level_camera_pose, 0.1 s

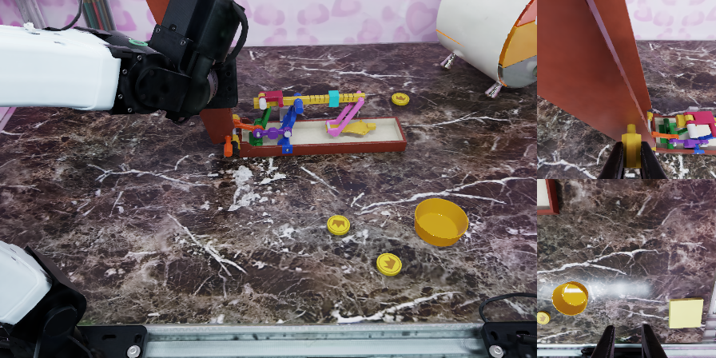R 362 345 471, 1 98 19, 100 -1 0, 20. L -102 356 546, -5 50 86, 100 1 5, 15. Camera 540, -2 72 70, 100 2 0
R591586368501598519600499500020 L474589387495550586600501505015

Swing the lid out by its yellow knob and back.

R591586368501598519600499500019 L466591387498550587600500503008
